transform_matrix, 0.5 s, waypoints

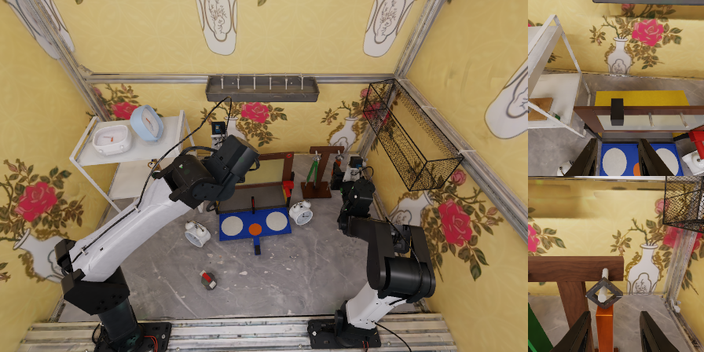R 485 -363 211, 100 -1 1, -1 -100 1, 44. L 363 33 361, 86 10 -50, 10 -99 -2, 39. Camera -63 -63 801, 65 -2 -76, -2 -100 1
right matrix: -0.009 -0.013 1.000 0.485 0.007 -1.000 -0.013 -0.363 1.000 0.007 0.009 0.211; gripper: 0.044
left matrix: 0.502 0.099 0.859 0.363 0.029 -0.995 0.098 0.033 0.864 -0.024 -0.503 0.361; gripper: 0.039

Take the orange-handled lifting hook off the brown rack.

right matrix: 0.027 0.004 1.000 0.499 -0.001 -1.000 0.004 -0.356 1.000 -0.001 -0.027 0.201; gripper: 0.045
left matrix: 0.503 0.099 0.859 0.363 0.029 -0.995 0.097 0.033 0.864 -0.024 -0.503 0.361; gripper: 0.040
